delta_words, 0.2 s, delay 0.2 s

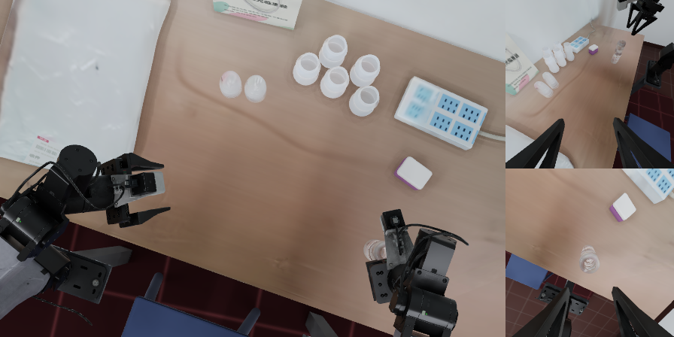R 247 1218 -64, 1 98 22, 98 -6 20, 61. L -160 1176 68, 82 56 11, 15 -2 -99, 70. Camera 1412, 0 100 9, 100 0 0

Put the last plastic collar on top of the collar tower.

R left 6 down 2 tipaway 1 ccw 2 tipleft 2 open 1 L right 0 open 1
